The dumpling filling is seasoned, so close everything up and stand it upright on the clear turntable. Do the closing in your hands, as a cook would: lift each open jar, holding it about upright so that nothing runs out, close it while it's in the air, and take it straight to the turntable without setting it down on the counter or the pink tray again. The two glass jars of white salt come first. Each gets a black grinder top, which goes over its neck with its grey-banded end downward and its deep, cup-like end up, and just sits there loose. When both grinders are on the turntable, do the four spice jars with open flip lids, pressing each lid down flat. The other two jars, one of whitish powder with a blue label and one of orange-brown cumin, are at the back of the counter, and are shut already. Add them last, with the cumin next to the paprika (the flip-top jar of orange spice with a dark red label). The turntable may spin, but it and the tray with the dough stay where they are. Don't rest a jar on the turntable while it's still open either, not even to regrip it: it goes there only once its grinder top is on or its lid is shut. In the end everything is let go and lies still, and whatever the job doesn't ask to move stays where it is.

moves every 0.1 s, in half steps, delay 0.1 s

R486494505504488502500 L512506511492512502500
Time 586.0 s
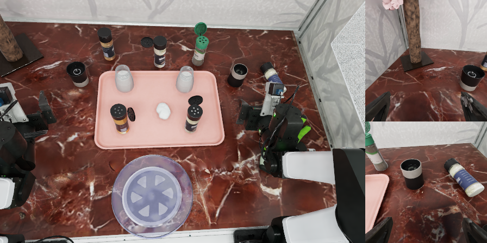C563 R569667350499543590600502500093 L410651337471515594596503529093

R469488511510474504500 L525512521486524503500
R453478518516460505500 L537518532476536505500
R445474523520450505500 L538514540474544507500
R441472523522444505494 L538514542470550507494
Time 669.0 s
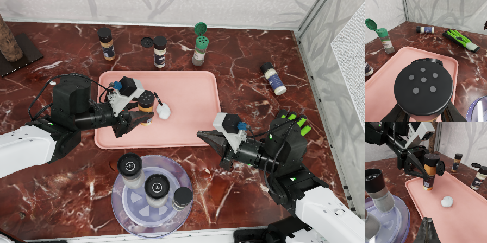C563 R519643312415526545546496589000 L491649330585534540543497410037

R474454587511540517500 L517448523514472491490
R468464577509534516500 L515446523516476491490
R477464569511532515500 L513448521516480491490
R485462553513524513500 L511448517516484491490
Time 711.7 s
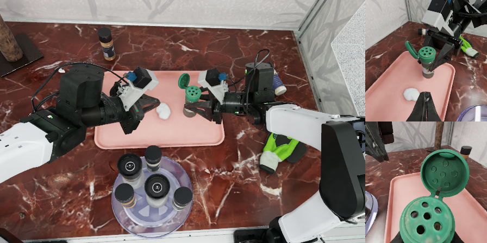C563 R514653339407532519521502598036 L496638328581540542546499411000

R491478443504482504490
R492478450504484504490
R494480454502484506490
R492478456502484506490
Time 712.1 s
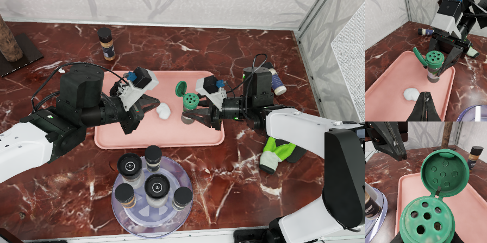C563 R512653334406532515516502599036 L496638328581540542546499411000

R490478455504486504490
R488476455504486504490
R492476462504488504490
R495478472504490504490
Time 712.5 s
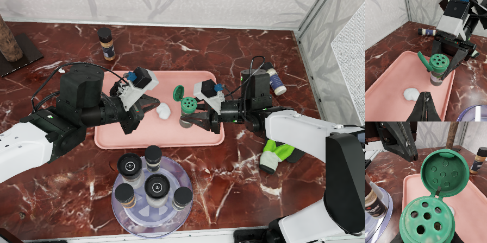C563 R511653330406532512513501599036 L496638328581540542546499411000

R499482476502492504490
R501482476502492504490
R501480476502492506490
R499480478502492506490
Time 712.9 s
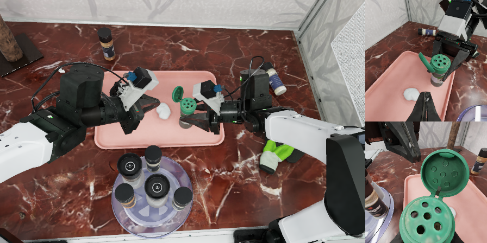C563 R511653330406532511512501599036 L496638328581540542546499411000

R499482480502494506490
R499488486500494504490
R500496492
hold
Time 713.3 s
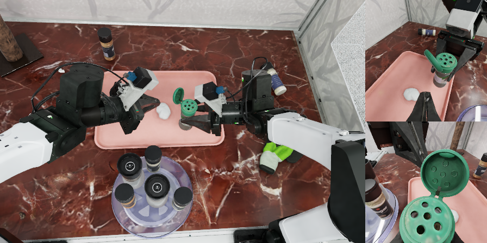C563 R511650327405530509509500600036 L496638328581540542546499411000

hold
R500498504
R500498506
R500498506
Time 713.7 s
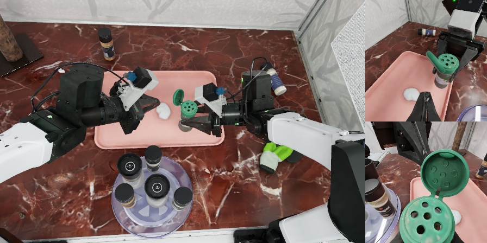C563 R511650326405530507508501600036 L496638328581540542546499411000

R500498506
R500498506
R500498506
R500498504
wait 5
L520496511
L539492522
L555494529498498502500
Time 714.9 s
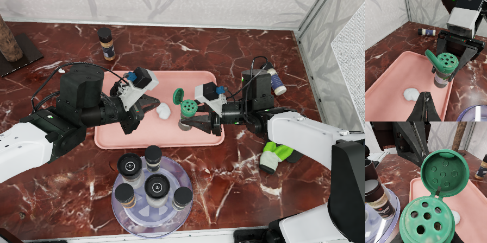C563 R510650327405530507508500600036 L497637328581540542546499411000

L562502535494498504500
L545496522494496504500
L527484511494496504500
L522480503496496502500
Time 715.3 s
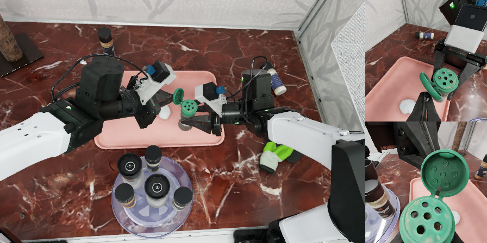C563 R510650327405530507508500600036 L505636331582541541545499411000

L524480501
L532482500502496498500
L538482500504496496500
L538492498504496496500
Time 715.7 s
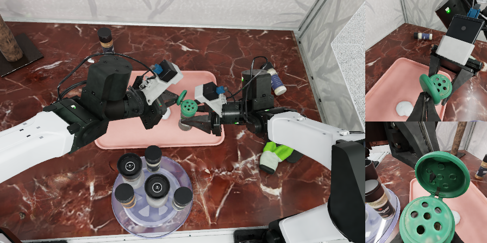C563 R510650327405530507508500600036 L508634329581542540545498411000

L536502498
L534514500
L530530499500496498500
L522552501
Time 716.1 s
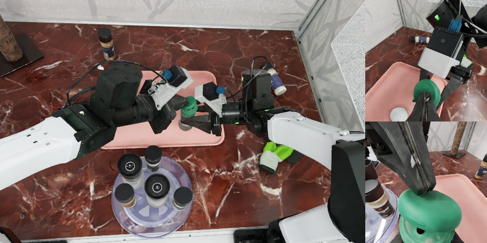C563 R510650327405530508508500600036 L513633326582540541545499411000

L514568501496498504500
L510552504
L508538506494500506500
R498496498 L490514496492500508500
